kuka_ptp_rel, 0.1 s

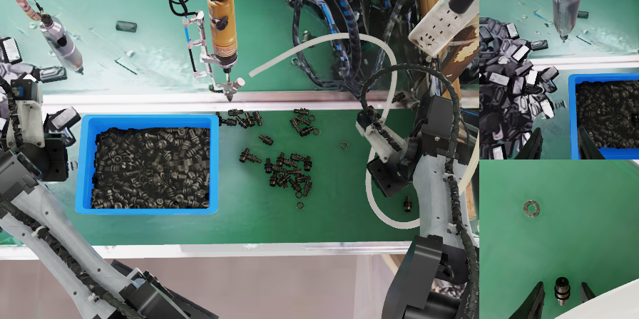R joints 12 121 84 -45 -11 -48, 409 -62 14, 11 23 -97, 88 -48 -1, 38. L joints 73 69 60 -54 24 39, 146 429 184, 51 27 -82, 47 -88 0, 38. Camera 31 32 1070, 25 13 -96, 47 -88 0

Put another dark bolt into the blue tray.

R: PTP_REL {A1 0.16, A2 -0.12, A3 -0.19, A4 0.36, A5 0.24, A6 -0.12}
R: GRIP(0.0)
L: GRIP(38.5)
